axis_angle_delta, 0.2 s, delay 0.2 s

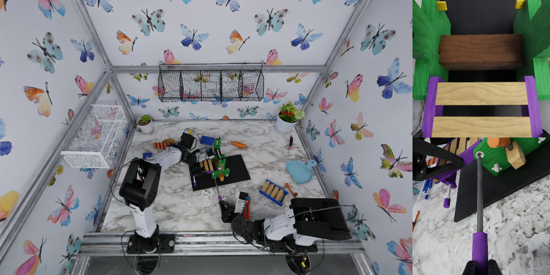R 154 -9 59, 78 52 -36, 14 -70 -70, 13. L 348 79 69, 12 -59 -80, -98 -20 0, 83. Camera -117 68 881, 63 0 -78, -1 -100 0

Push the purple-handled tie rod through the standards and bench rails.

right position: -0.5 -0.1 -0.1; rotation: -0.70 0.52 0.49 0.7; gripper: 0.0
left position: 0.1 -0.1 0.0; rotation: -0.90 0.24 -0.37 0.5; gripper: 4.2
